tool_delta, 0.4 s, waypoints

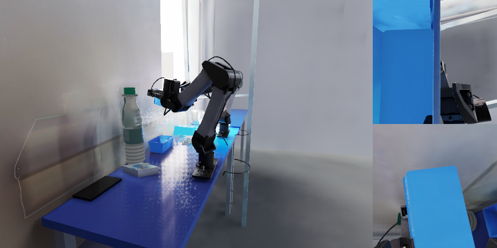R -38 68 1202, -93 20 -31, 12 96 26, 92. L -71 59 1123, 8 -12 99, 18 -97 -13, 3. Camera 350, 0 19 98, 100 0 0

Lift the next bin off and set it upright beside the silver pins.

R539520486455502480500 L470447521519476529497
